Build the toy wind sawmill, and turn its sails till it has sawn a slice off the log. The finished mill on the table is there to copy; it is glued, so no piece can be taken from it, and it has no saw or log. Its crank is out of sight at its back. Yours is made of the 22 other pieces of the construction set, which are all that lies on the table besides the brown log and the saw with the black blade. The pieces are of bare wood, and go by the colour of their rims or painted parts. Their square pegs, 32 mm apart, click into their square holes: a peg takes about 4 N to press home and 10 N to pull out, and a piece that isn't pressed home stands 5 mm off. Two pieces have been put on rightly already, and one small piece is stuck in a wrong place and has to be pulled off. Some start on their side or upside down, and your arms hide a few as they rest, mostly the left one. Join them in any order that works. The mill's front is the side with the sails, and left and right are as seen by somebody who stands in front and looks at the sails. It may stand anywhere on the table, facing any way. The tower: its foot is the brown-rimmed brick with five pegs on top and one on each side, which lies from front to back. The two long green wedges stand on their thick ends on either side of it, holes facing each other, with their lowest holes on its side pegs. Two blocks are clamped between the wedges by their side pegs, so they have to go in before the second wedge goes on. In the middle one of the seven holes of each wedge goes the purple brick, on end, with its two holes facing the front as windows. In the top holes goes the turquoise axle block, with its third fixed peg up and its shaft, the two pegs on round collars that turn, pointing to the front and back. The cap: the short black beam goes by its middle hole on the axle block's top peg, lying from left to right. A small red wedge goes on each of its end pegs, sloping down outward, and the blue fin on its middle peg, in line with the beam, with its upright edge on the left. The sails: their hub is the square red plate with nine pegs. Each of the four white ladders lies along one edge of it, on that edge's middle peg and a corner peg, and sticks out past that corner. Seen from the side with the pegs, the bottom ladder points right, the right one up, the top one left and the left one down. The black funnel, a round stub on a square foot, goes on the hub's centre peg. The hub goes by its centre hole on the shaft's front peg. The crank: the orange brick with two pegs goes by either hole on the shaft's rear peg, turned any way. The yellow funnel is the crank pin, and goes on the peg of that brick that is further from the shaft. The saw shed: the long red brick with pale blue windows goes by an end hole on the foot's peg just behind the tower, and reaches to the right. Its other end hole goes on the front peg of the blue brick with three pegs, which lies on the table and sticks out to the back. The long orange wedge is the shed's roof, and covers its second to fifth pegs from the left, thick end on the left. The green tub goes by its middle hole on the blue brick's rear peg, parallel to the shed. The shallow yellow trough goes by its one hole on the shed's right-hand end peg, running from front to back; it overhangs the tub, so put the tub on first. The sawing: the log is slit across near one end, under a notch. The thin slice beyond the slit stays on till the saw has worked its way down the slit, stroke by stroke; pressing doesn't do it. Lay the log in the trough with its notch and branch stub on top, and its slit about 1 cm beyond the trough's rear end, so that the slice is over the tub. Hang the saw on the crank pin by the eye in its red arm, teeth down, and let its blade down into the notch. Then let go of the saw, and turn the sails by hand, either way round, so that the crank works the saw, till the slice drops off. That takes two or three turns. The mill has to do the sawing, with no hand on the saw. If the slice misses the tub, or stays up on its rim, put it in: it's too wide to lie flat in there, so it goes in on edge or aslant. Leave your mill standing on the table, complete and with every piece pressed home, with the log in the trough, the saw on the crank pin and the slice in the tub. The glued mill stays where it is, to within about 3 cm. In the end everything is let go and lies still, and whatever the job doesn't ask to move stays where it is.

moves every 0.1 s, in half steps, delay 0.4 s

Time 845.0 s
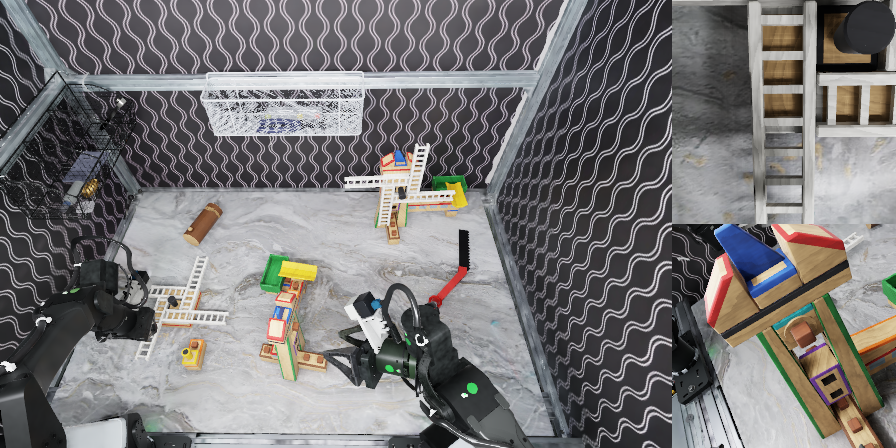C552 R496668311413537533547538579057 L387709337501597525600500495045

L499534518
L498526516503500503500
L498522514
L499524510
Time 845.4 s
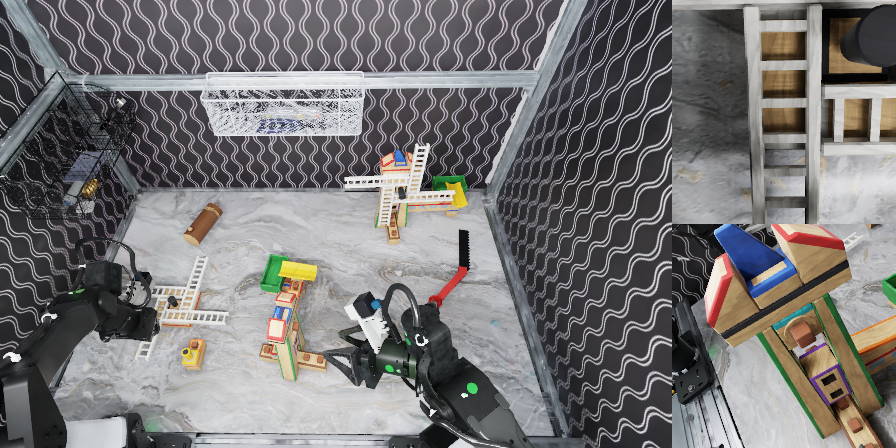C552 R496668311413537533547538579057 L387714338501597525600500494045

L498522506
L497520503
L497518503
L498520501499496502500
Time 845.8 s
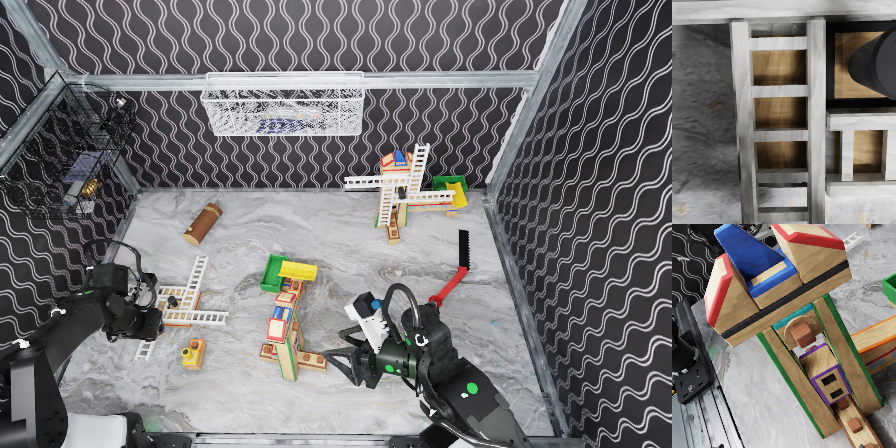C552 R496668311413537533547538579057 L387718341501597526600501493045

L498520499
L496516499
L496510499
L496506499
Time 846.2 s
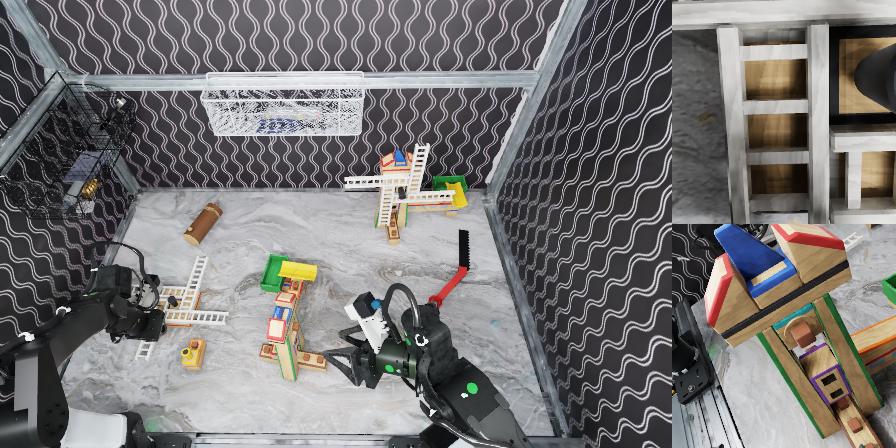C552 R496668311413537533547538579057 L388721341501597526600501492045

L497506497
L497506495
L497506495
L497506495
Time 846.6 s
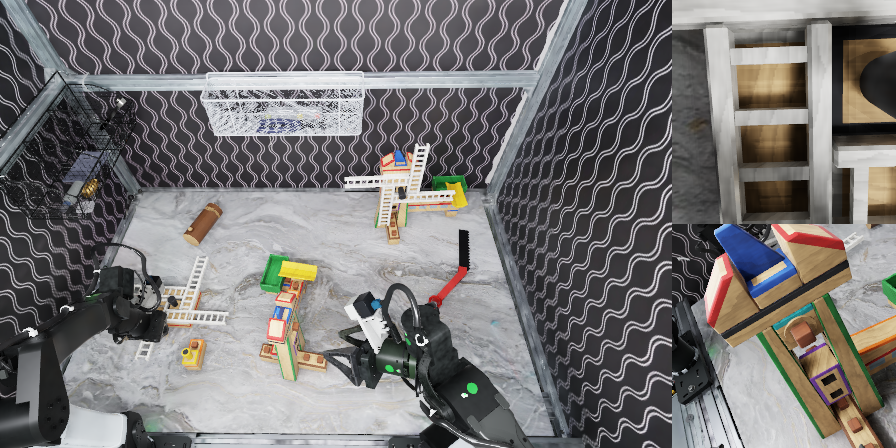C552 R496668311413537533547538579057 L388723342501597526600501492045

L497504497
hold
hold
L500500500498500499460
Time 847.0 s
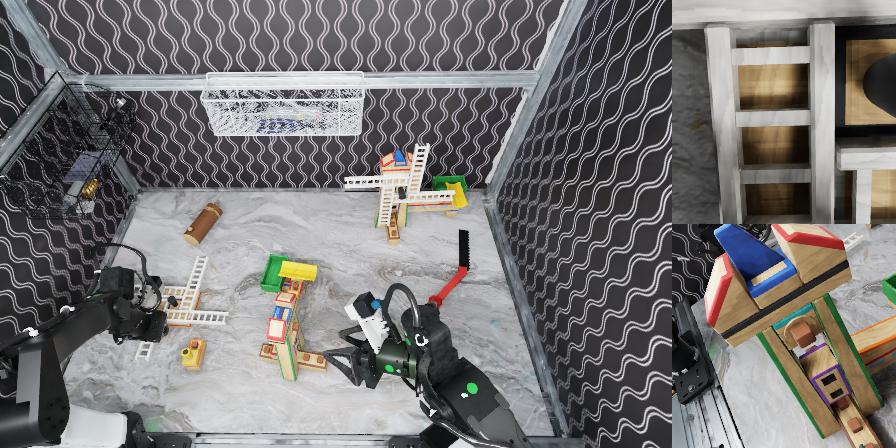C552 R496668311413537533547538579057 L388723342501597526600501493045

L501500498498500499460
L501498498499500498470
L501498498499500498471
L500498500499500498471
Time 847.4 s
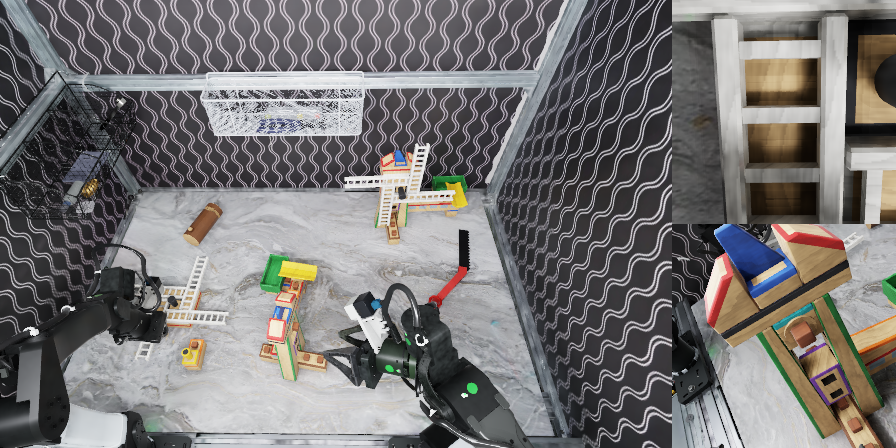C552 R496668311413537533547538579057 L387723341500597525600502494045

hold
hold
hold
hold
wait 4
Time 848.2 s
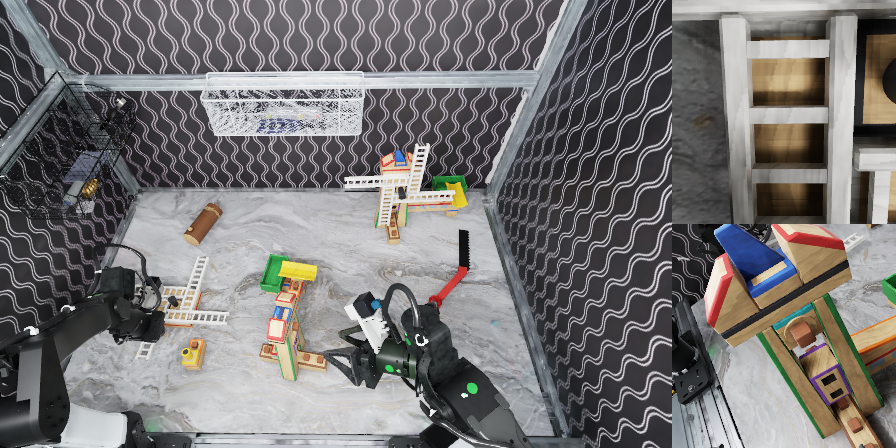C552 R496668311413537533547538579057 L387723341500597525600502494031

R499492510496506499500 L502490501
R498484522490512497500 L502478501
R496470538485522496500 L504460501502502501490
R497456551478530496500 L501444504
R497450559476538496500 L507426529513510512490
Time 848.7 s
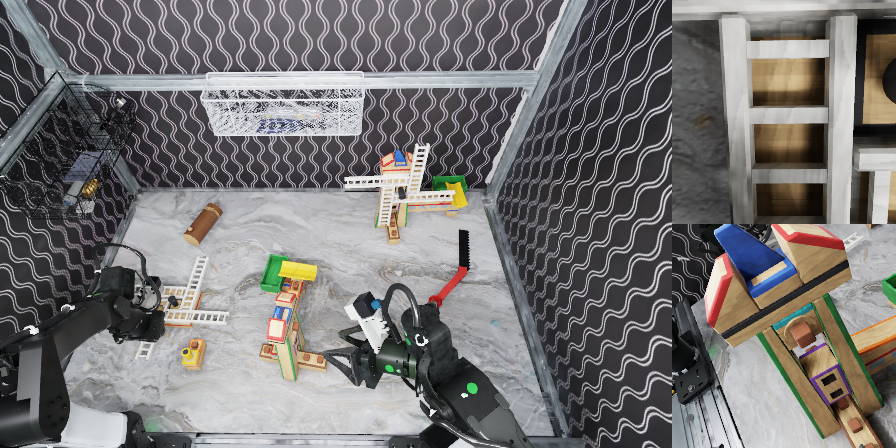C552 R496668311413537533547539579057 L387723341500597525600501494031

R499452564474544495500 L510410555526518519490
R503470544478534496500 L508426554526516519490
R507474545480536497500 L509426558529518522490
R508478548478538496500 L511424559530518527490
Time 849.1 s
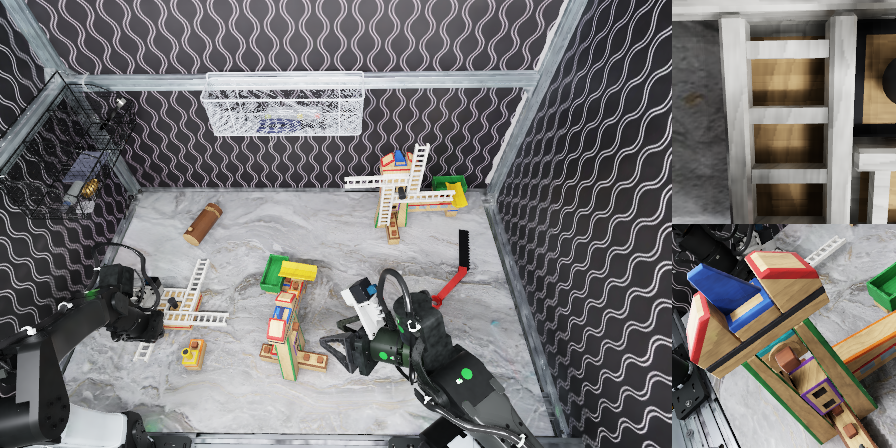C552 R494664317417542538554543572057 L388720339502598520600499494031

R505472543484532498500 L509426558531518525490
R502466546485534500500 L515412568536518526490
R504470549484536500500 L516406571541518525490
R503470544484534500500 L515408566539516525490
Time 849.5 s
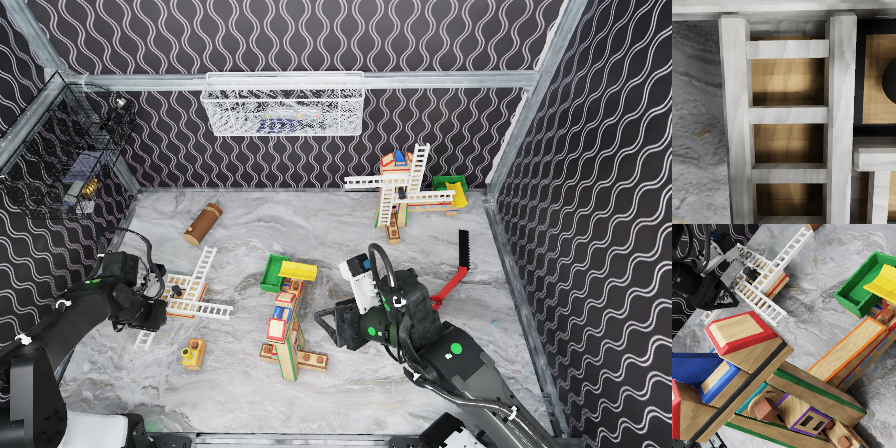C552 R493659325425549545566549556057 L392713345499597526599505485031

R502470548485538500500 L526404567541516523490
R502472548485540500500 L529398570545516525490
R501476544488536499500 L526402565544514522490
R501474550488540499500 L534398567551514520490
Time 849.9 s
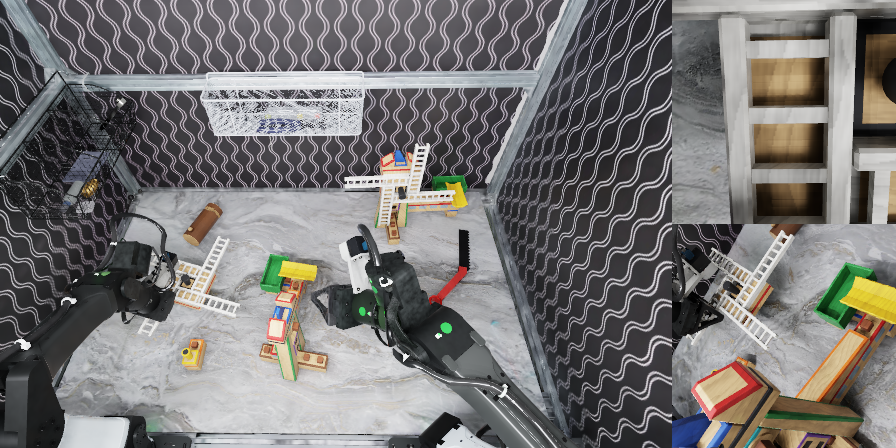C552 R491655333433553551574553542057 L396706351495594534595515474031

R503476552488544499500 L537394570555514519490
R502476546490538499500 L536398568554512516490
R502478548491540502500 L543392570558512516490
R504480549491544502500 L549386571560512514490
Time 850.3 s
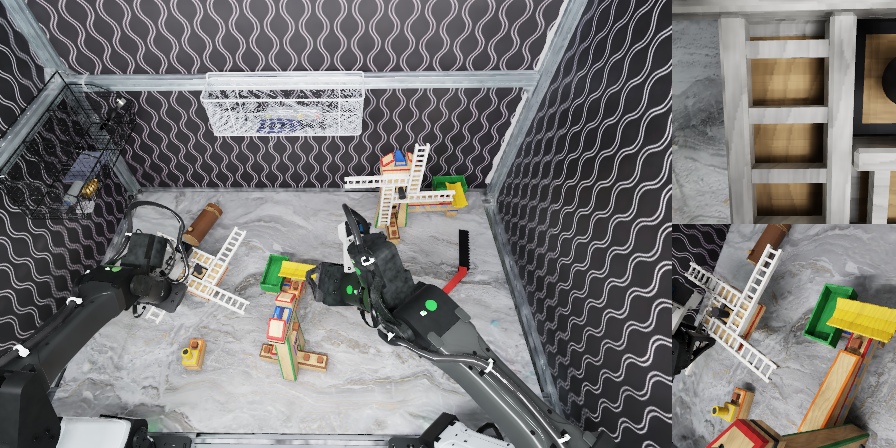C552 R490651339440556557578555528057 L402700355492590542591524465031

R503480544494540500500 L545390564560508510490
R500482546496540501500 L554386562562508506490
R502484546496542501500 L559380559565508505490
R502484540498538501500 L554386554564506503490
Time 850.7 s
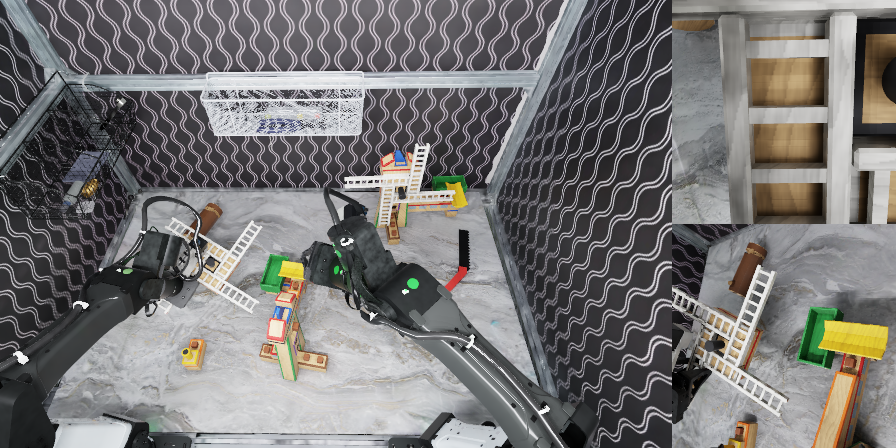C552 R487648348451560564582557510057 L410694359491584554584536458031

R502486538498538501500 L560386545564506501490
R505488535498536501500 L562386539565504497490
R506488531500532500500 L558394532561504496490
R504496530500526500500 L562396523562504492490
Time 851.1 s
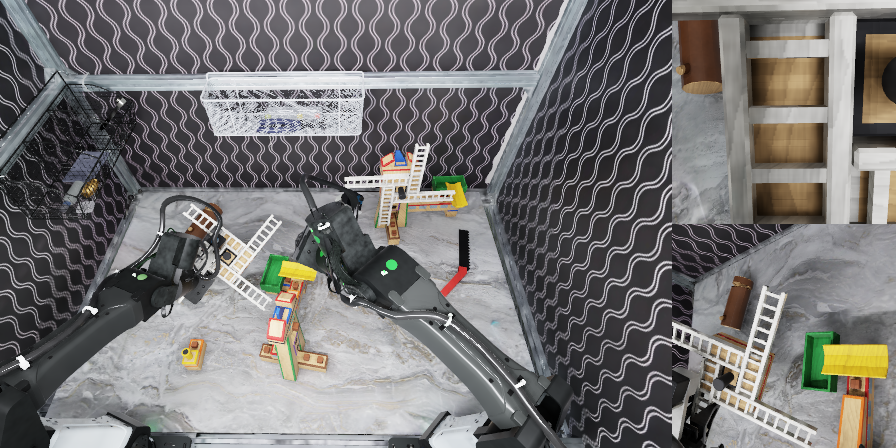C552 R485645355461561569581558494057 L420688363493575566577546455030

R505506526501520498500 L560396516563502490490
R505506526501516498500 L557396513561500487490
R507502519501512496500 L549394509558498484490
R507496514502510499500 L537396510553494481490
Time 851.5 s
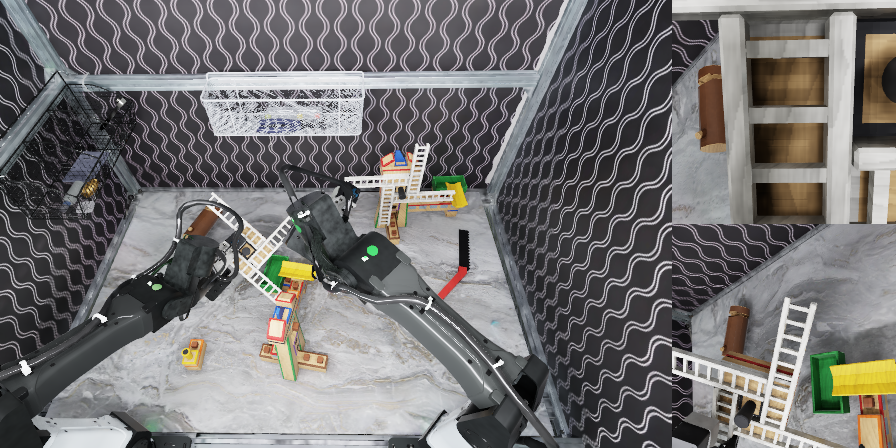C552 R483643360470561573578560483057 L431682366499563578571555456030

R510492511504508499500 L527400507549492480490
R510492509504508499500 L519406505545492479490
R510492509503506497500 L511414505541490480490
R508492508503506497500 L507416504539490479490
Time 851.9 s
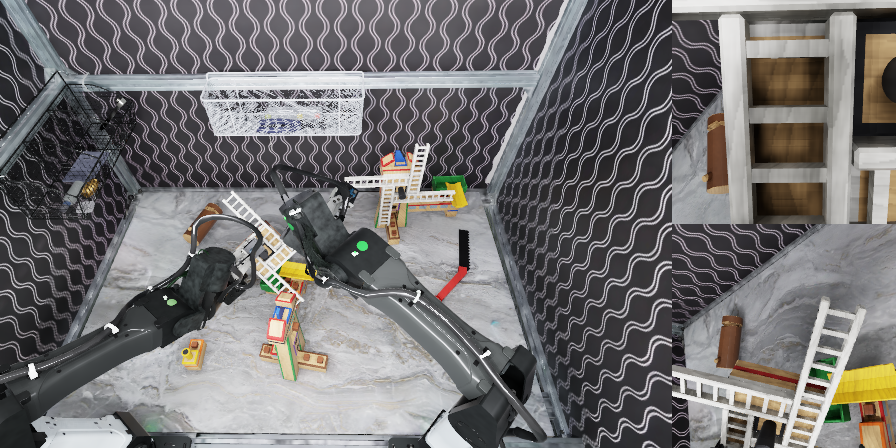C552 R482645363474562574578559478057 L442679365505552585567562459030

R507492506502506499500 L505418503537490479490
R507498504 L506418502535492478490
R506504502 L506420500535492478490
R502504501 L506418500535492476490
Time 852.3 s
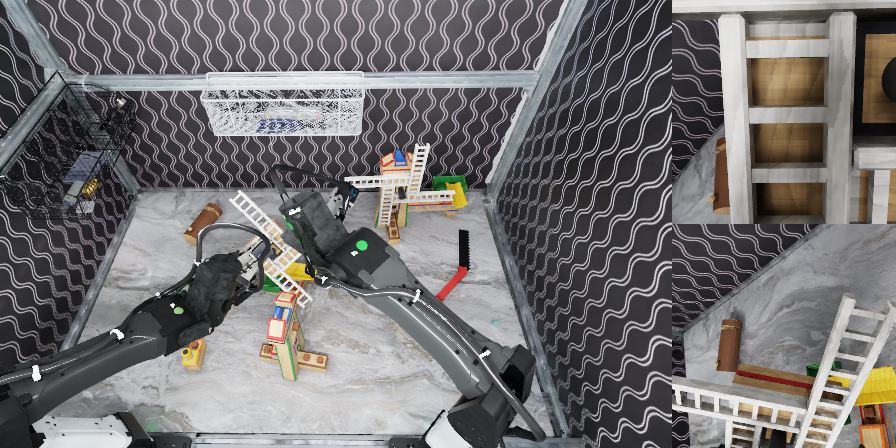C552 R483645363475561575577559477057 L446677364507544589567564462030

R500504500 L504420501533492478490
L497422503531490477490
L493422504529490477490
L490426506528490479490
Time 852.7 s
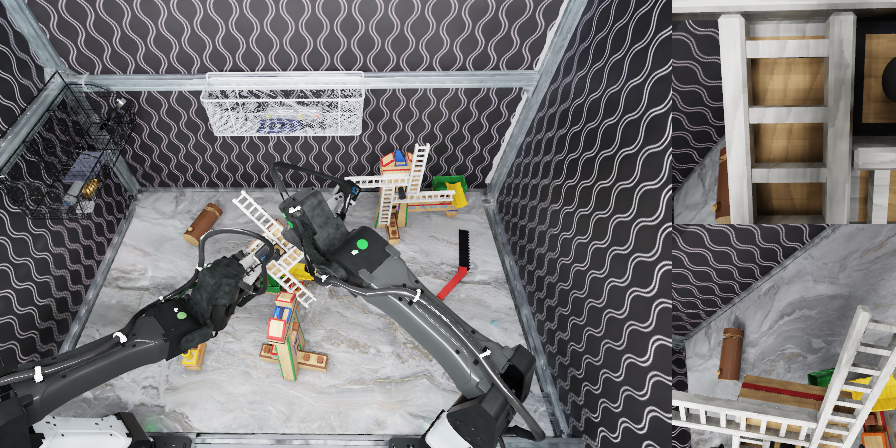C552 R483644364477560576577559476057 L449676363509541591566566464030

L491428504527490478490
L493428504526490480490
L495432505524490480490
L498446508519492482490
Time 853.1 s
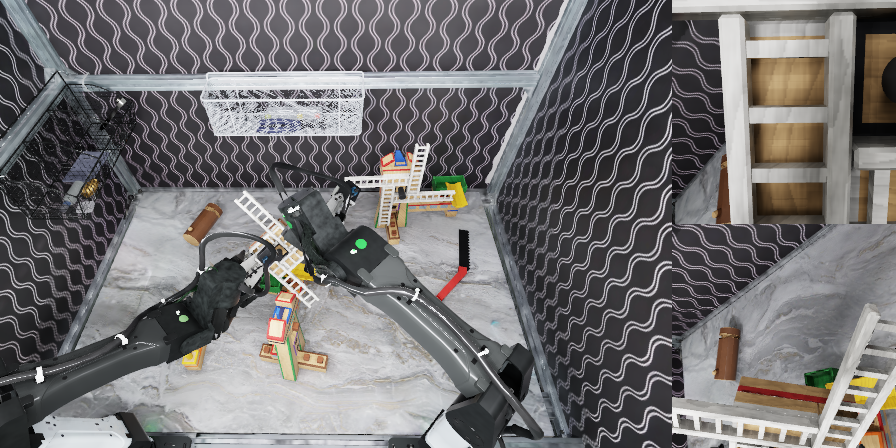C552 R483644364477561576577559476057 L450675363510538592567566465030

L502466509514496487490
L504480507509498490490
L505488503504500493490
L504498501
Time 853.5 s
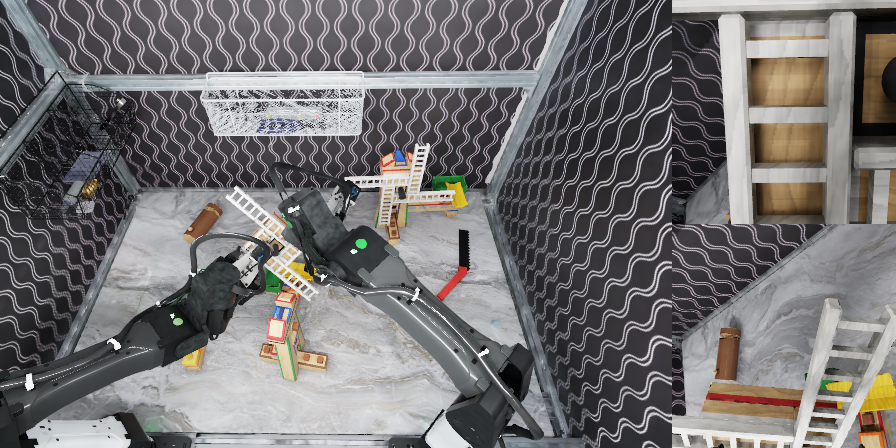C552 R483644364477561576577559476057 L449669363508532594570565472030

hold
L502504501
L502504501
L502504501
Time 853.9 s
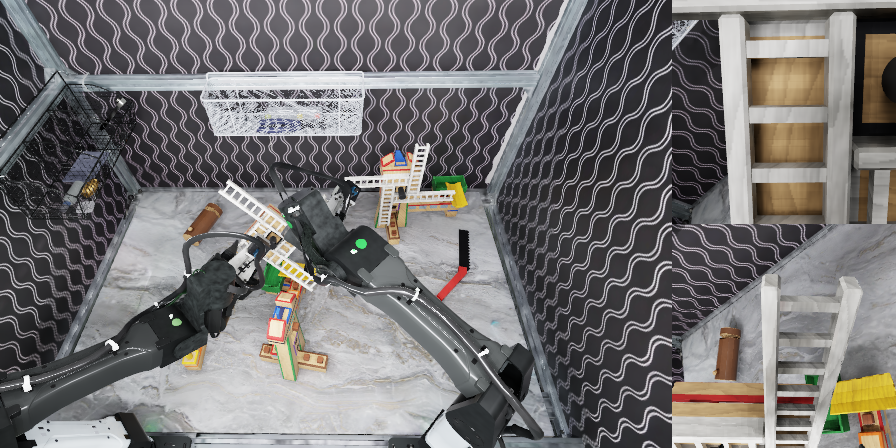C552 R483644364477561576577559476057 L449665363508526596574564476030

L502504501
L502504501
hold
hold
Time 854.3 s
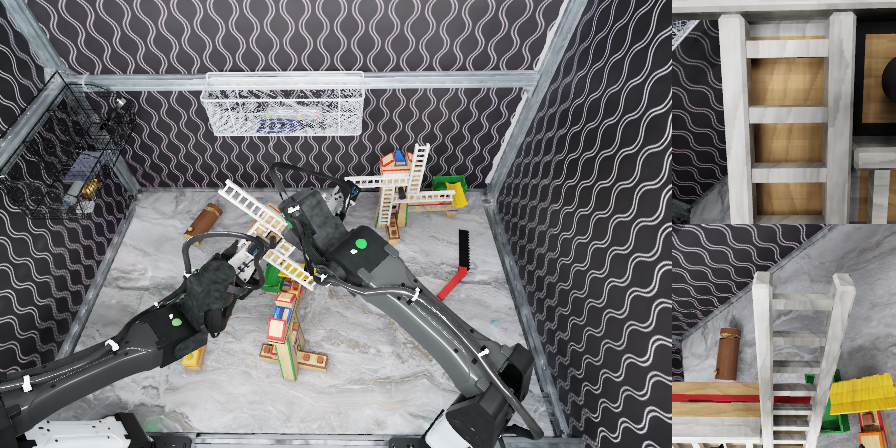C552 R483644364477561576577559476057 L449665363508526596574563477030

hold
hold
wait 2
R498504508
R494508513
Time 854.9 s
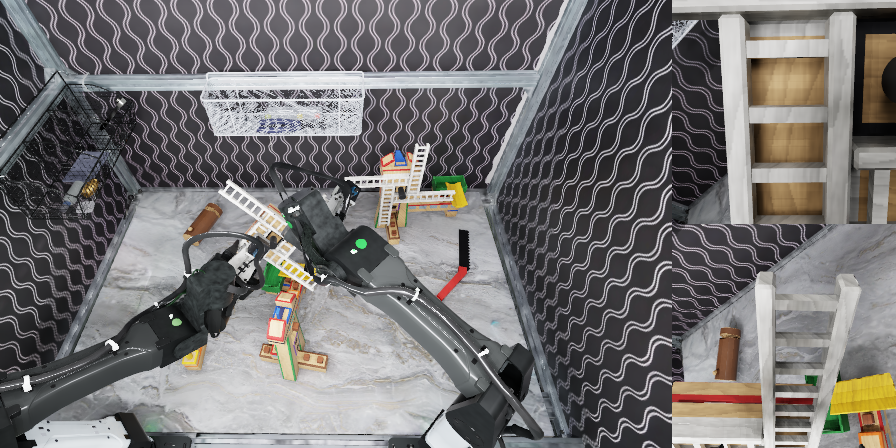C552 R483644364477561576577559476057 L449665363509526596574563476030

R490514522500502500500
R486520529
R487522534
R491520535
R489518532
R490518530
R490518522
R492520521
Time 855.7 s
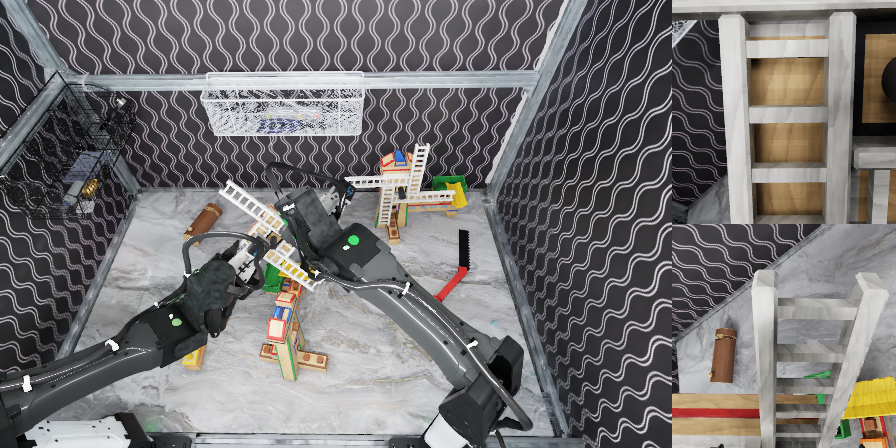C552 R482647367478562575577558475057 L449666363509527596574563476030

R493520519
R492522521
R494526521
R494528521
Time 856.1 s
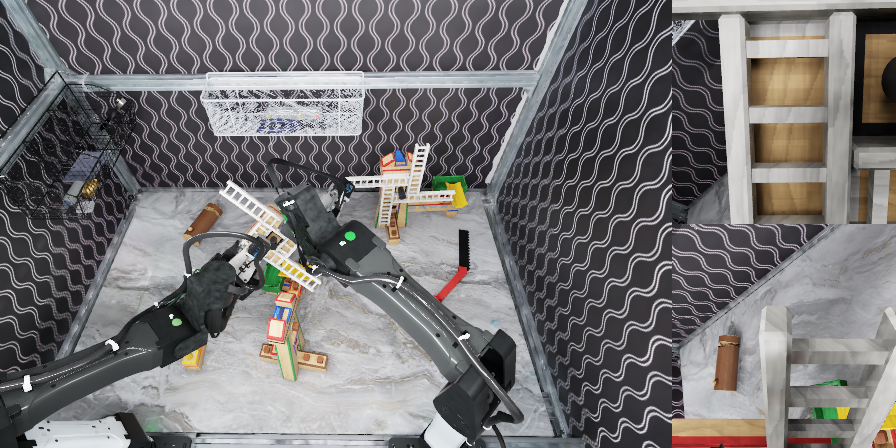C552 R481648370478561576576560474057 L449666363509527596574563476030

R495526517
R496524515
R497522512
R498522508500498494500
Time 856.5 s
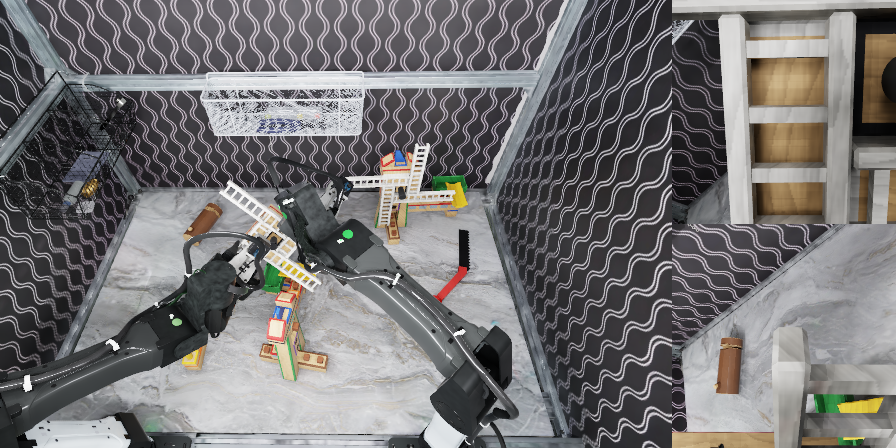C552 R480649372477561576576560475057 L449666363509527596574563476030

R498522506500498494500
R498522506500498494500
R498522506
R501516504
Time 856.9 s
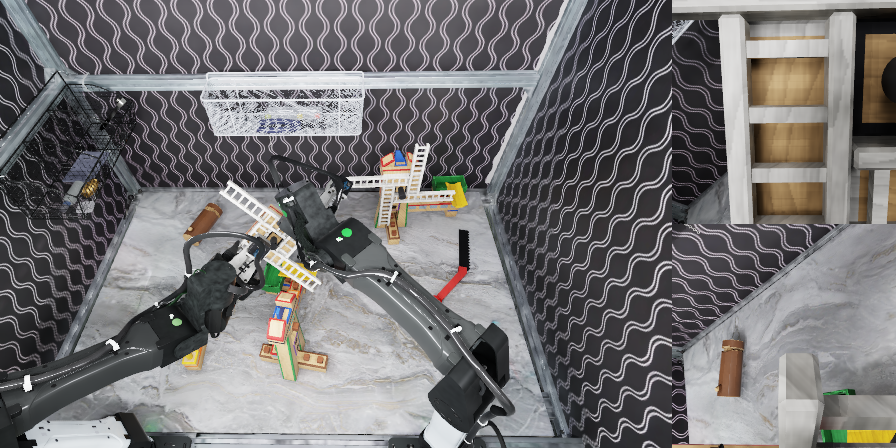C552 R480650374477560576575561475057 L449666363509527596574563476030

R501508502
hold
hold
R502496499
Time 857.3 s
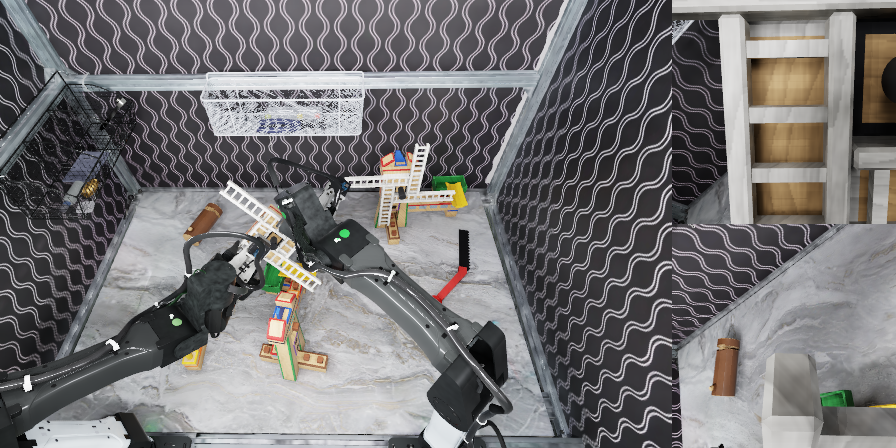C552 R479652374477561576577559476057 L449666363509527596574563476030

hold
hold
hold
hold
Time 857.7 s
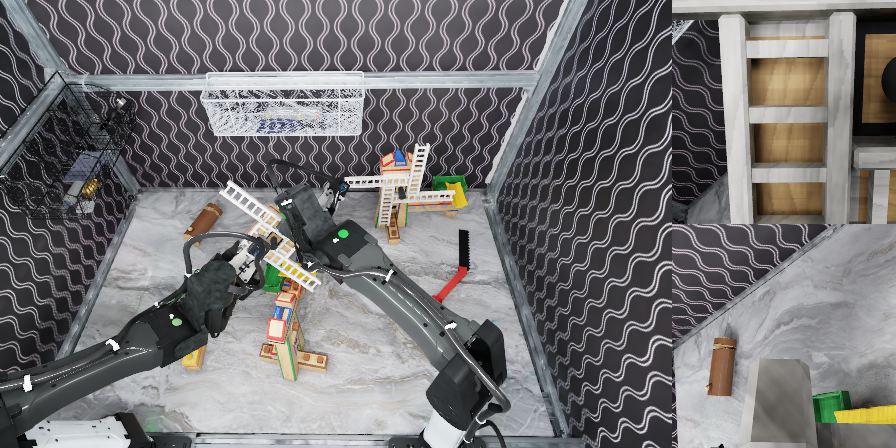C552 R479653375478561576578558476057 L449666363509527596574563476030

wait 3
R502498499500500500460
R502498499500500500460
R501498498499500502460
R497496497500498500470
R499496498500498500470
R499496498500498500470
R498496499
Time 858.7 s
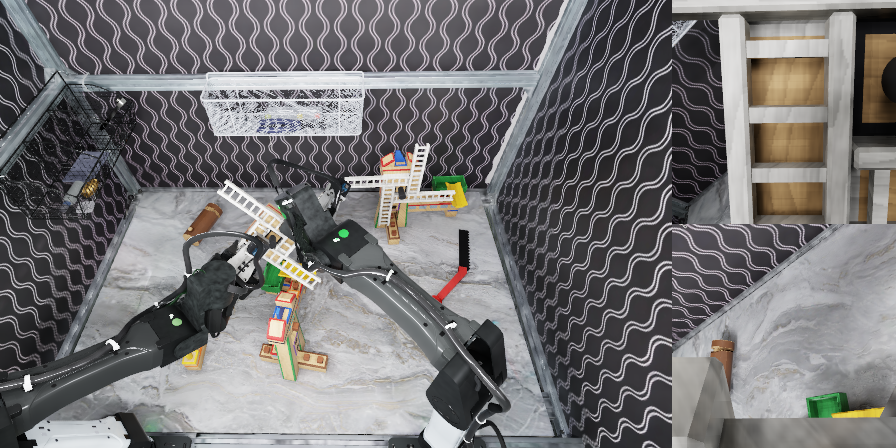C552 R480653375479561576577558475030 L449666364508526596575562477030

R499496498
R498496499
R499496498
R498496499
R498496499
R498496499
R498496499
R498498499
R498498499
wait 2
L501502498499502502516
L501502498499500502516
L501504498499500502515
R497494503503504505490 L496502501
R498490508504506507490 L494502500
R498490508504506507490 L494502500
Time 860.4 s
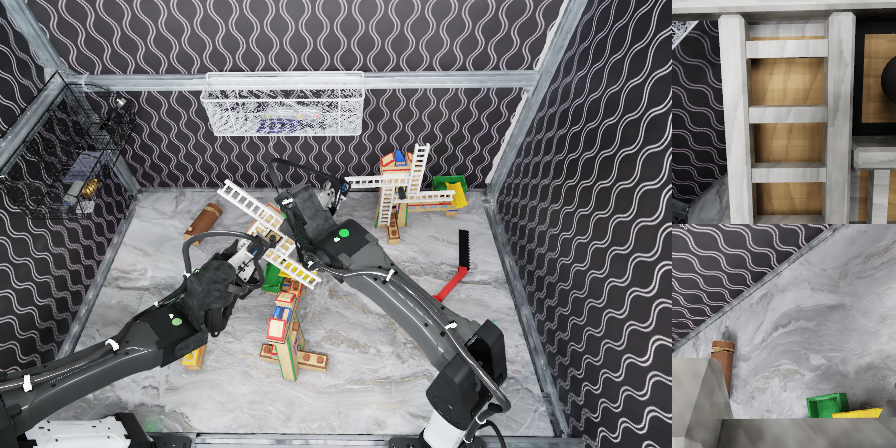C552 R480653375479562575578557475030 L449665364509526596574563476038

R500490508504506507490 L494502500
R498490508502506507490 L493500494
R498492506503504505490 L492500490
R500492506503504505490 L494498478
R500494506 L492496467
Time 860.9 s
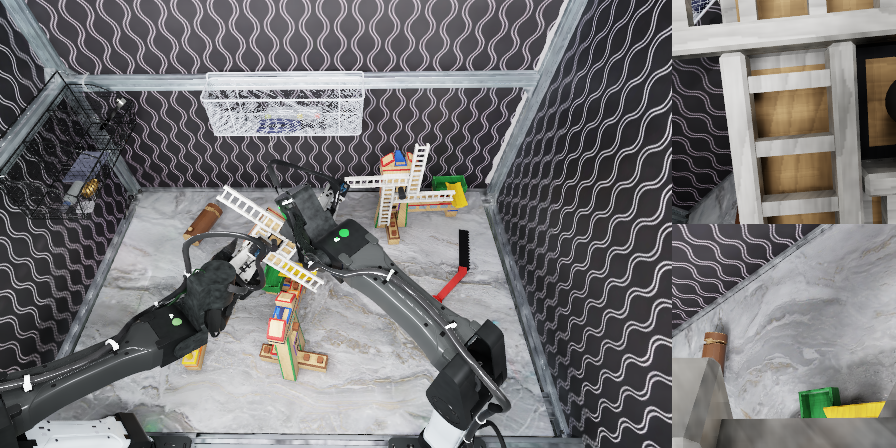C552 R480654374478563574580556476030 L450665364510527596573564475045

R501496504 L490496460
L486502461
L484514467495496505500
L484522473494496507500
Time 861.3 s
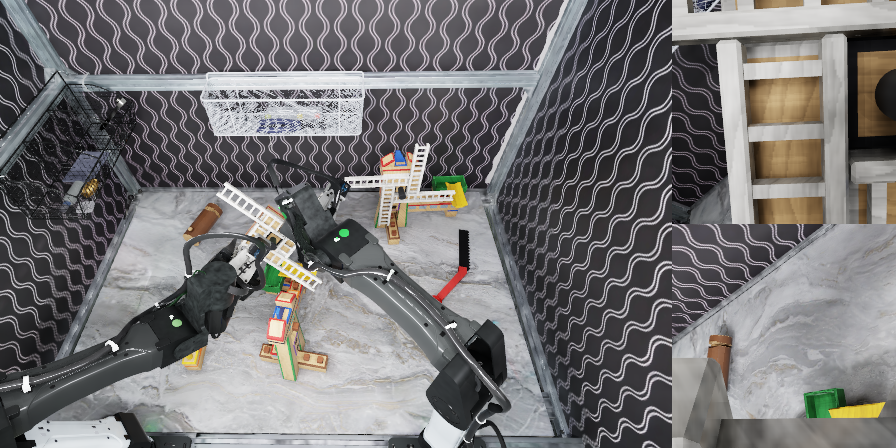C552 R480653374478562575578558475030 L450664362509526596574563476045

L488526476492498506500
L488524476494498507500
L488522476495498505500
L488520474495500505500
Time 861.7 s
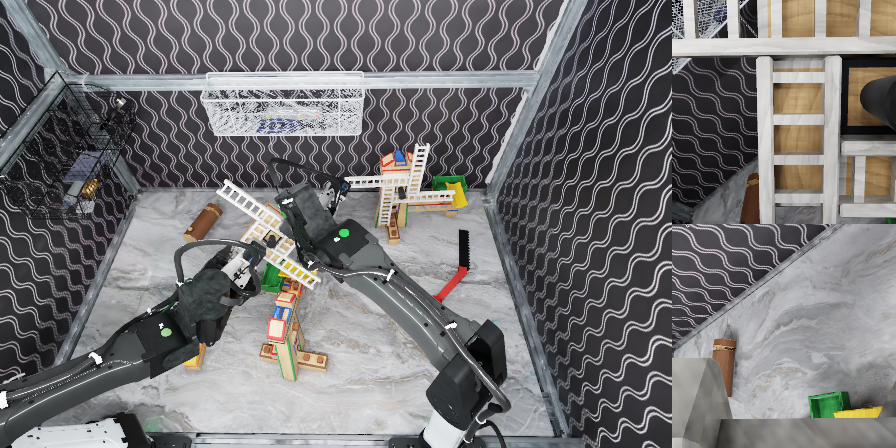C552 R480653375478561576577559475030 L450660358510523597576562478045

L489520480495500505500
L490522485495498505500
L490524489495498505500
L492526492495498505500
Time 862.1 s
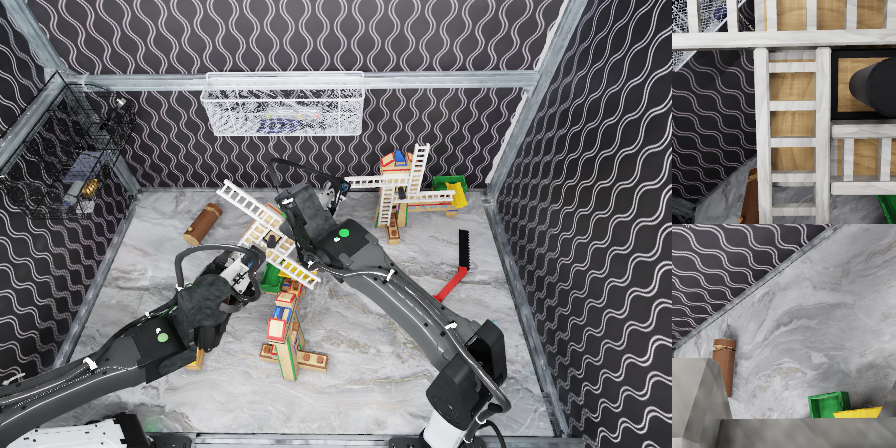C552 R480653375478561576577559475030 L450660355510524597575562477045

L491526494495500505500
L491524494495500505500
L493520494495500505500
L495512497
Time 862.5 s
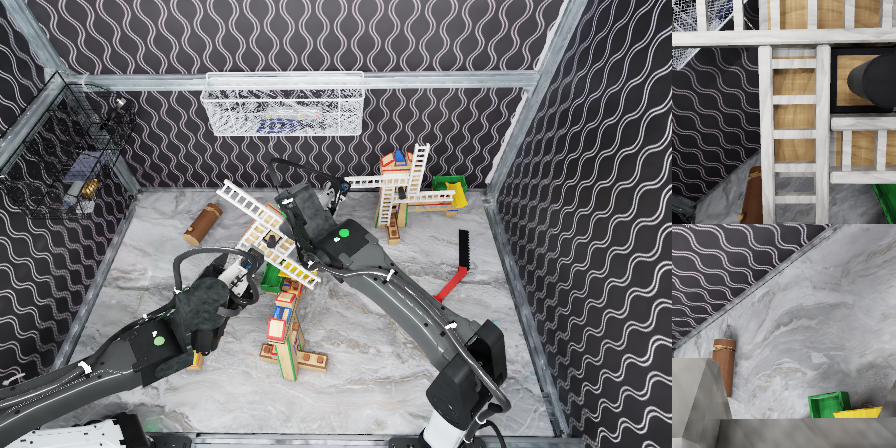C552 R480653375478561576577559475030 L449659353510524597575562477045

L499504498
hold
hold
hold
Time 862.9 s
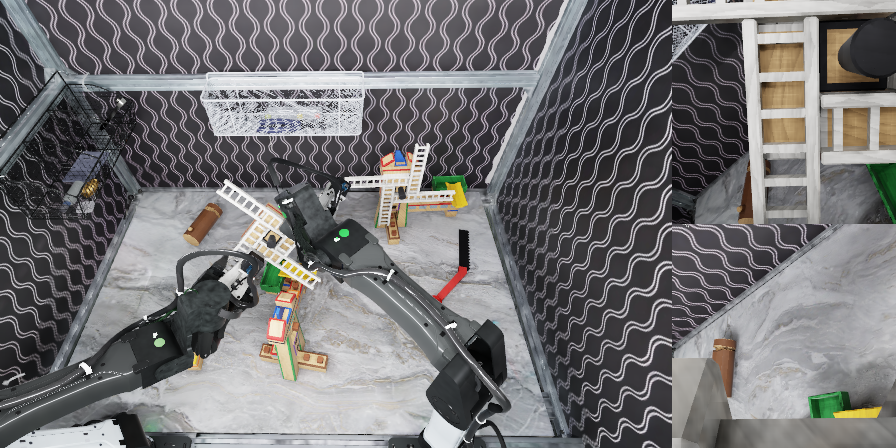C552 R480653375478561576577559475030 L448662353509526596574563476045

L496494482
L490488466496498499500
L466488472482494497500
L442490491469486498500
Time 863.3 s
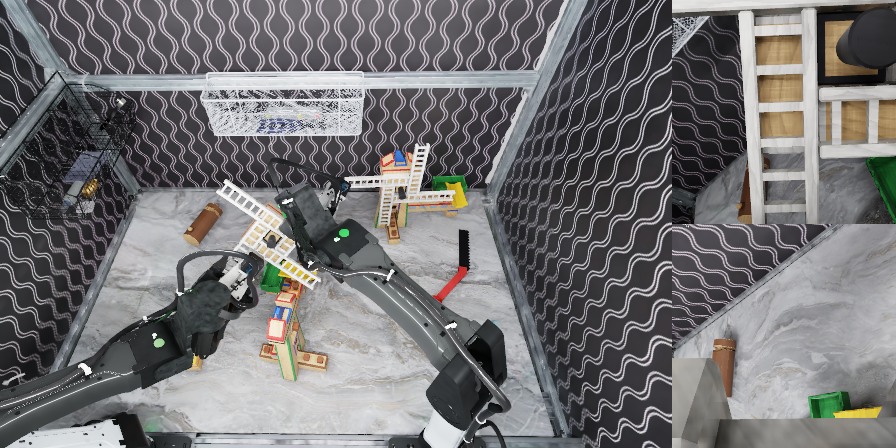C552 R480653375478561576577559475030 L448662353508527596574563476045

L425492501460480495500
L420500497454480494500
L423522486447482496500
L427536480445484498500
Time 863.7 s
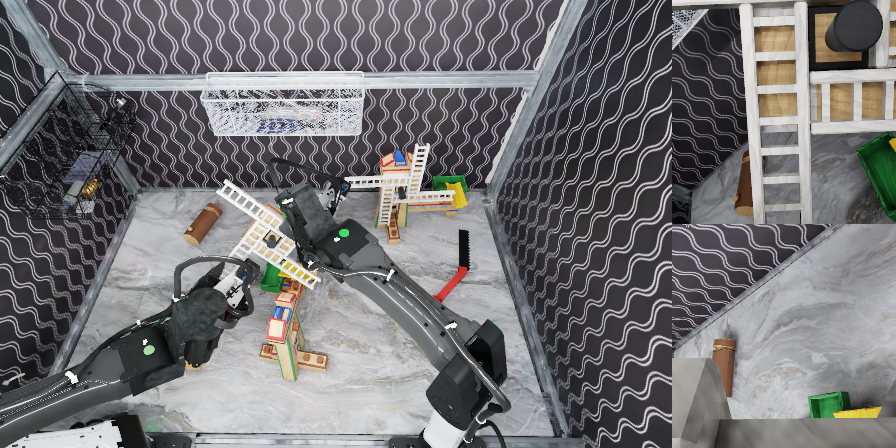C552 R480653375478561576577559475030 L446661348509530595574562474045

L436546477444484500500
L444556479442484501500
L450562478442484501500
L450560476442482499500
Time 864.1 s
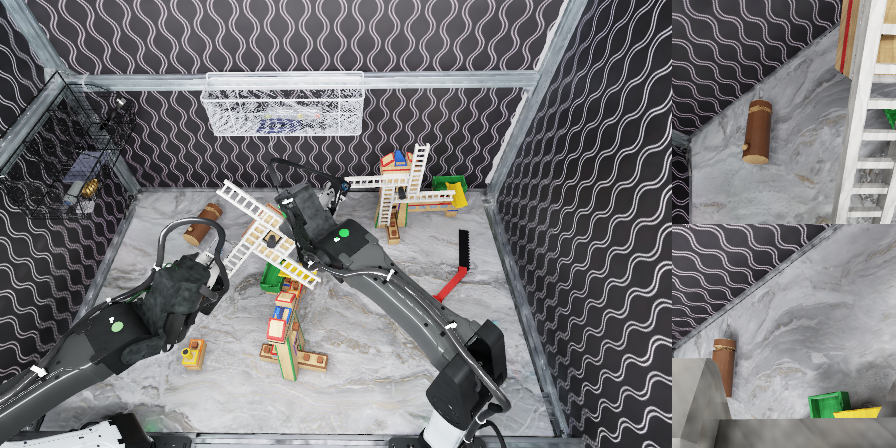C552 R480653375478561576577559475030 L434658350498547588580553473045

L455556475445482498500
L457554474447482496500
L461554475448480494500
L462552473448480492500
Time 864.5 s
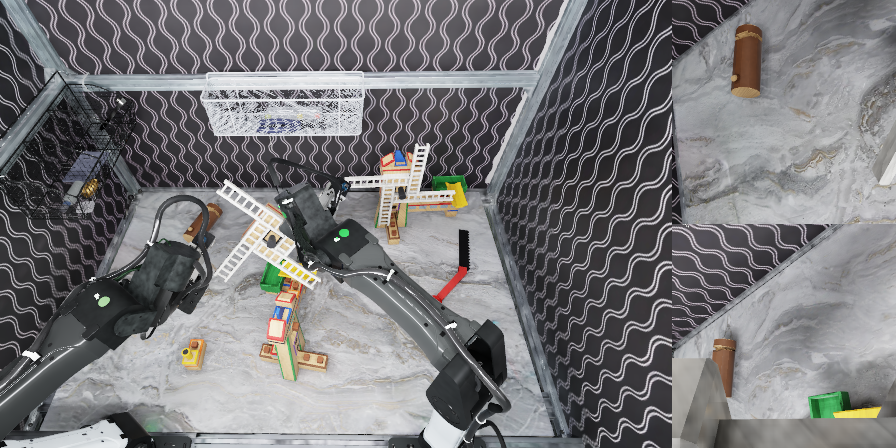C552 R480653375478561576577559475030 L423665348489568572583546469045

L466550472448480492500
L468546473449480490500
L472546472449478488500
L473544470450478487500
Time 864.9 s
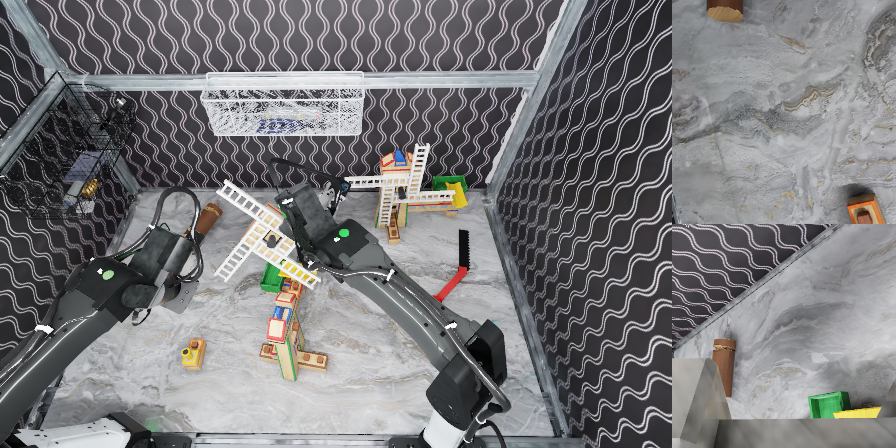C552 R480653375478561576577559475030 L416673345483584551587537469045

L478542467452476485500
L480538466452476485500
L486536467453474483500
L488534466453474481500
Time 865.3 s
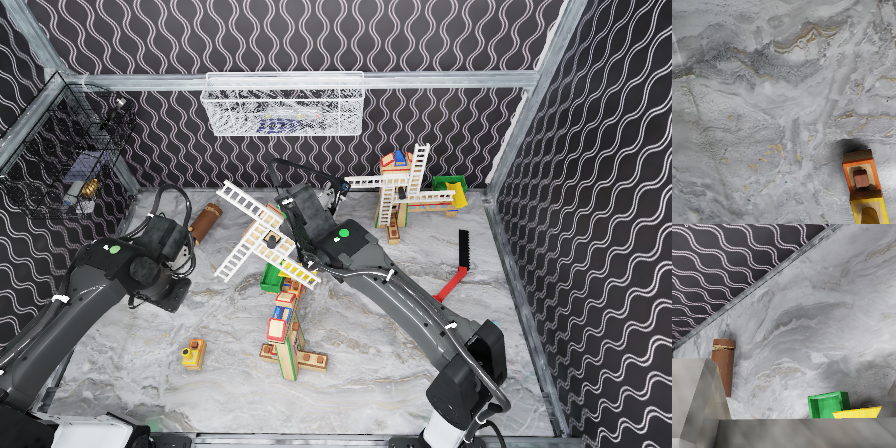C552 R480653375478561576577558475030 L410680343481594527592527472045

L497536466453472481500
L502538463454470479500
L525550469459476483500
L542558474467480485500
